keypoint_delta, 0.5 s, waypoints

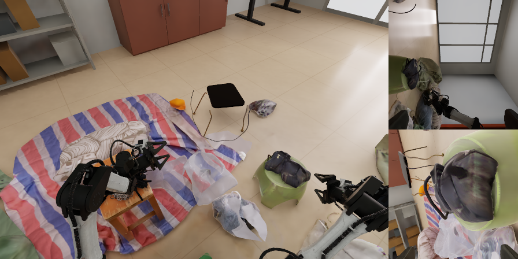R 586 887 453, -28 54 80, 17 84 -51, 84. L -139 700 522, 82 -3 57, -3 -100 0, 94. Camera 1240, -1 74 68, 100 2 0

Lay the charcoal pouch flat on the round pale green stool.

done
